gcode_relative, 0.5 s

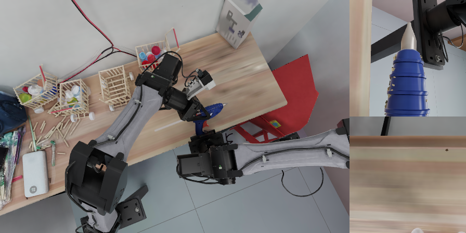R 151 -66 88, 52 -9 -85, 6 100 -7, 32. L 205 -97 138, -54 -68 -50, -72 5 69, 25. Camera 104 45 760, 20 -8 -98, -36 -93 0

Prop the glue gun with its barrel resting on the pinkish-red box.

T1 G91 G1 X-0.2 Y0.1 Z1.2 A0.3 B-0.1 C0.0 S76.4
T2 G91 G1 X0.8 Y0.4 Z-1.3 A0.4 B-0.4 C0.1 S15.1
